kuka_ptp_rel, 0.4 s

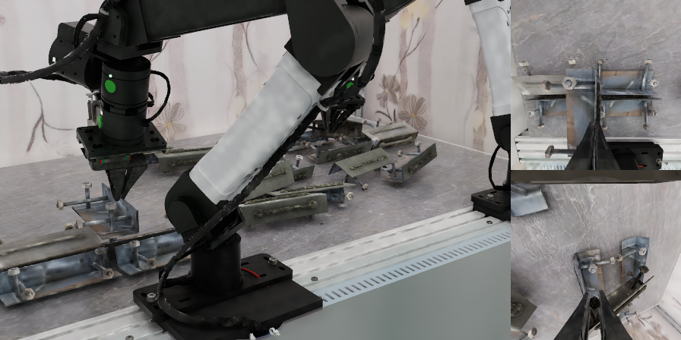R joints 18 108 77 -41 4 -68, 404 -200 78, 31 1 -95, 95 -11 31, 13. L joints 28 51 39 -63 8 32, 156 370 113, 31 1 -95, -5 -100 -3, 3. Camera -628 649 401, 80 -51 -30, -54 -84 0

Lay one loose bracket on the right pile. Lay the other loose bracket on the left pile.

R: PTP_REL {A1 -0.03, A2 0.56, A3 -1.97, A4 2.86, A5 -0.12, A6 0.05}
R: GRIP(0.0)
L: PTP_REL {A1 0.17, A2 -0.09, A3 -3.36, A4 3.26, A5 0.09, A6 0.06}
L: GRIP(0.0)
